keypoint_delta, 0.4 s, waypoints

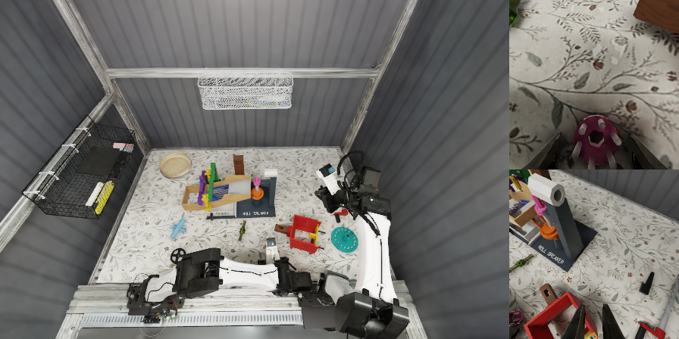R 228 638 405, -44 64 63, 82 0 58, 16. L 59 880 238, -7 79 61, 99 0 11, 59. Camera 894, -1 78 63, 100 1 0

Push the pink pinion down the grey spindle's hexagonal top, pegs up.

R500500500504500503496500497 L500500502496500500505500501
